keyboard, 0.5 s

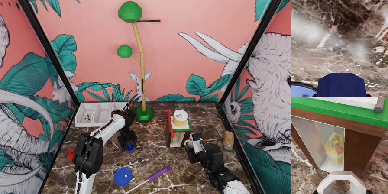R 227 740 361, -29 50 82, 94 -1 34, 45. L -102 817 389, 14 96 -24, 90 -3 44, 46. Camera 882, -1 71 70, 100 1 0

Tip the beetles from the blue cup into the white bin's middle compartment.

R> x45 L> a64 r39 w108 i20 e8 j4 x46
